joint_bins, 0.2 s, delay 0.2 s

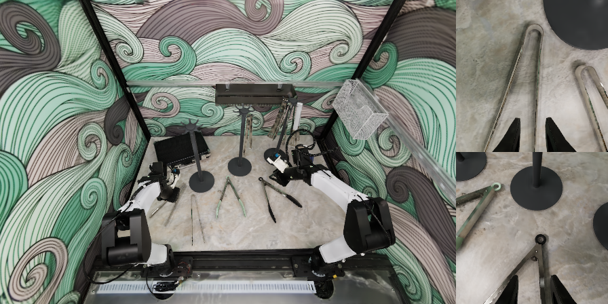R joints 11 89 59 -26 -24 -29, 363 -160 132, 43 51 -75, 75 -67 -2, 32. L joints 7 82 49 -42 6 21, 284 322 69, 27 -7 -96, -26 -97 -1, 26. Camera -130 60 887, 65 0 -76, 0 -100 0

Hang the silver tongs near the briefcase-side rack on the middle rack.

128 136 134 114 139 122 87 128 128 128 128 128 128 70
